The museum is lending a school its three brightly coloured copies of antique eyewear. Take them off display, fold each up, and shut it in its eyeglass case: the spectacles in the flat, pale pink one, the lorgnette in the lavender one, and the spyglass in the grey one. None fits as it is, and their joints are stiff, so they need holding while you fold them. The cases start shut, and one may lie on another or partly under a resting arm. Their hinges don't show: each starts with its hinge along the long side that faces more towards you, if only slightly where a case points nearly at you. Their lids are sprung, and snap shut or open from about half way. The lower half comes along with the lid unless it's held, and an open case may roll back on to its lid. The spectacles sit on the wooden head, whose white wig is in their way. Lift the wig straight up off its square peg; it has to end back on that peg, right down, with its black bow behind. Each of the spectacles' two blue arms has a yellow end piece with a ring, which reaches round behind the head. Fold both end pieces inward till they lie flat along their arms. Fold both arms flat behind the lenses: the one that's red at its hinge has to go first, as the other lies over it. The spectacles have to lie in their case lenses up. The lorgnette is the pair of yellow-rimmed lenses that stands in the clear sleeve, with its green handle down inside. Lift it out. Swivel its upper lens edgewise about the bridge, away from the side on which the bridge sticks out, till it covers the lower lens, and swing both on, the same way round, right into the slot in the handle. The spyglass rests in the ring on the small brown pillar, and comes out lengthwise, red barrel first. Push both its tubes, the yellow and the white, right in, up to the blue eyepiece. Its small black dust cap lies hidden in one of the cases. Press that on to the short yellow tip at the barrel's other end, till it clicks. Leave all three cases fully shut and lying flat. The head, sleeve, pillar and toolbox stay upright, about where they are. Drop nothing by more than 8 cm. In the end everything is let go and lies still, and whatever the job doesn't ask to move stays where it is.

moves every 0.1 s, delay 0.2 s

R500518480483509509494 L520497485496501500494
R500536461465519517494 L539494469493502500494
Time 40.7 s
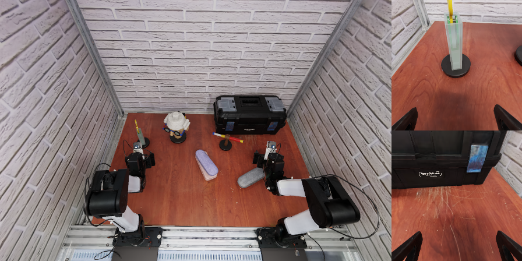C551 R596704377519540590598489484093 L428711376479547586598504521093

R495527457461524523500 L559485462495507500500
R493517459461526525500 L563480463498508500500
R492514456461526525500 L562486466498509500500
R490513454460525526500 L562492467497510500500
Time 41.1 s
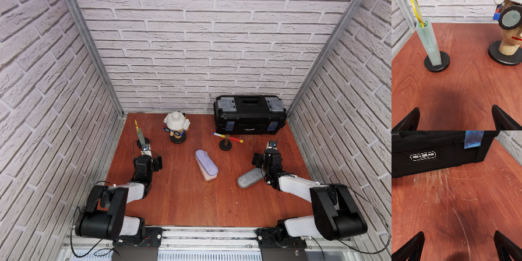C551 R594707372521562575596501473088 L444705370488547587599504511087

R486511454460524526500 L563495469497512500500
R484511455460523527500 L565492472499513499500
R484511455460523527500 L569487476501515498500
R485507456460524527500 L574482479503516496500
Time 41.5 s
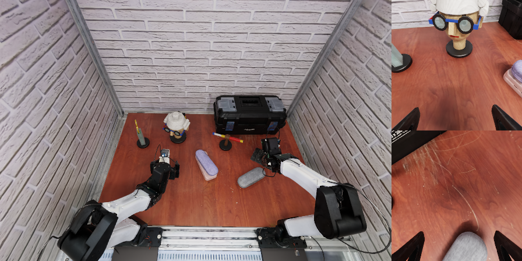C551 R590706366515586548586513451088 L469702359507548587599503490087

R484504459461523527500 L577484480503517496500
R482500461461522527500 L579487479503519497500
R484499464464521525500 L580488480503520496500
R485498467466520524500 L583487481504522494500
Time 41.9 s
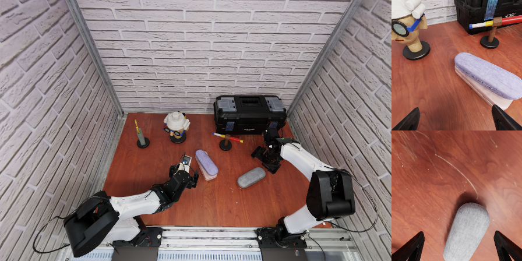C551 R586707360497599516570514430088 L496700350529548583594502466087

R490499474474515517500 L585489480504525494500
R494499482480511512500 L588491478504528493500
R495498486487506507500 L590495477505531493500
R497497488491504504500 L591498477505533493500
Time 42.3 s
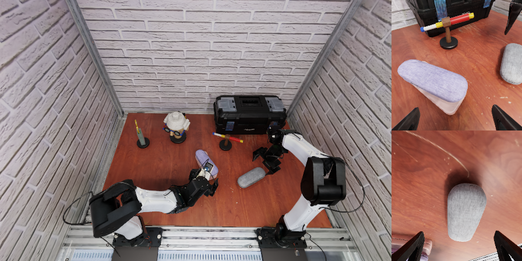C551 R584708356478597493554506416088 L521701342549547573583501444087

R497497488493502502500 L580507483505532493500
R498497489493502502500 L569514489505530493500
R499497489493501501500 L544519497503521496500
R499497490493501501500 L525520504502514498500
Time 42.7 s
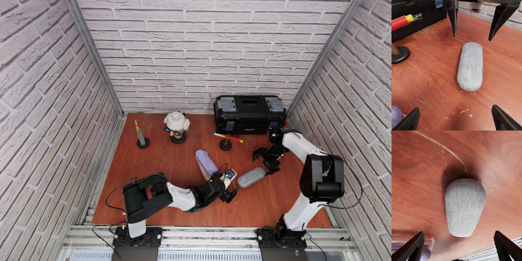C551 R584708355474596490551505414088 L549709336572545553560499420087

R500498492495501501500 L512506507502507497500
R500500494496501501500 L510495506503504496500
R500500496 L510489503503503496500
R500501498 L509489502503502496500
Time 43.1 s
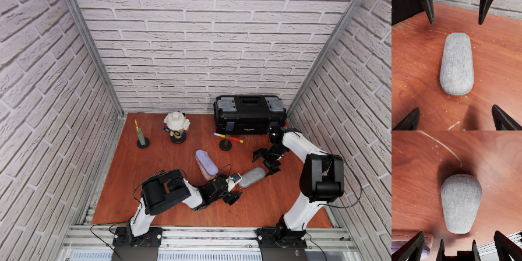C551 R583707354473595486550502414088 L552717337575547546552499415087

L507491502502502497500
L507492502502502497500
L505494502
L503496502
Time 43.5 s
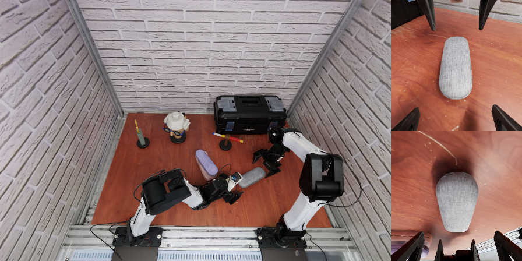C551 R583707352472595484550500413088 L553715337577545545551499414087

hold
L499502501
L500502501
hold
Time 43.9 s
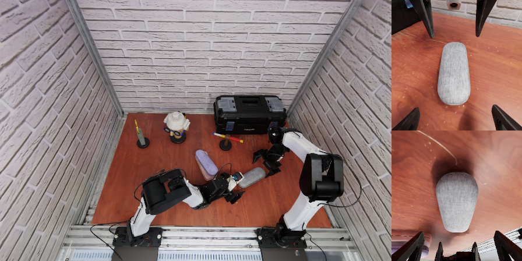C551 R583707352472595484550500413088 L555714337579543545550500413087

hold
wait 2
R497509500501501500500 L505507504
R494519499501503500500 L511514508500501500500
R492527497500503500500 L514520510
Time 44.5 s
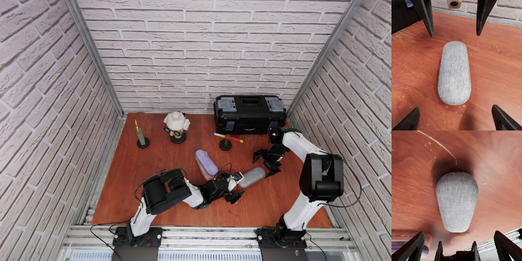C551 R583707353472595485550500413088 L555714338579543545550500413087

R491531495499503500500 L514521509500502500500
R490527497500501500490 L512516506500502500490
R490524497501501500490 L512511505501502499490
R492519498501500500494 L509506503501502499494
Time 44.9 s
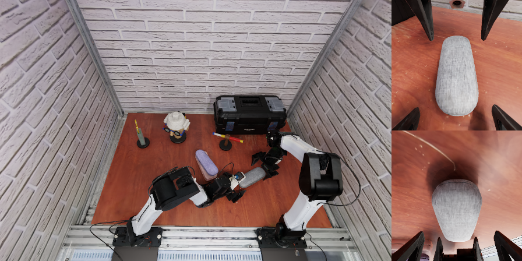C551 R582714352472595485547500412085 L559721341578544544549500413085

R493515497 L506504502
R495511497 L503502501
R496508496
R496506495
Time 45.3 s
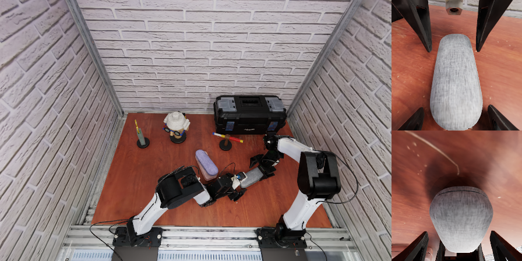C551 R581718352472595487546501411078 L562724342579543543548500412077

R496506494
R496505493
R496505493
R497504494
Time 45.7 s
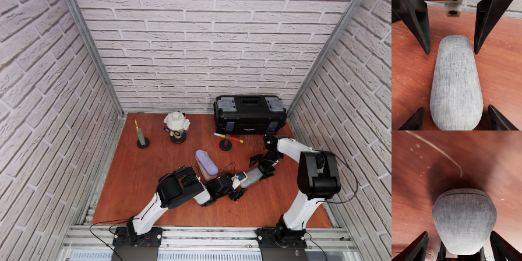C551 R581719353472595488546502411078 L562723342579543543548500412077

R499503496
R500501498
hold
hold
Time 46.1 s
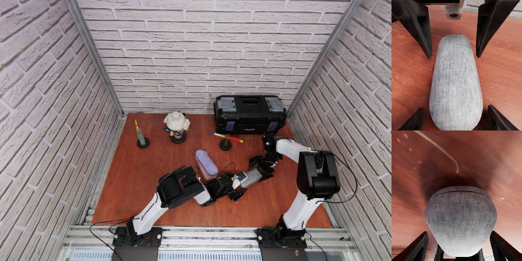C551 R580720351472595486547501412078 L562724342579543543547500412077

hold
R500500500500500500472 L499500499500500500462
R500499500500500500472 L499500499500500500462
R500499500500500500485 L499501499500499500480
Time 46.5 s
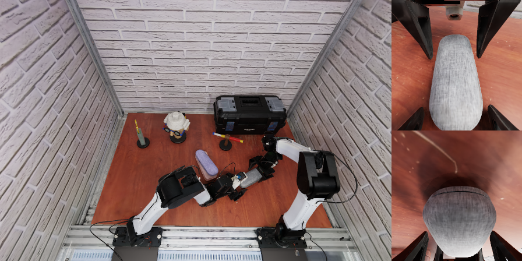C551 R580720351472595486547500412071 L562724342579543543547500412068

R500500500500500500488 L500501500500499500482
R500500500500500500488 L499501500500499500482
R500500500500500500488 L500500499500500500482
R500498500505500502490 L500500499
R500497500510500505490
R500496499515500508490
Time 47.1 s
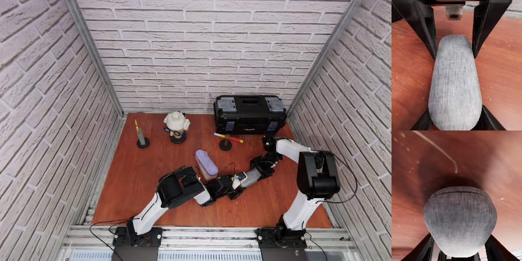C551 R580720351472595486547501412062 L562724342580543543547500412058

R500495500517500509490
R500495500518499509490
R500495499518499509490
R501495499520499511490
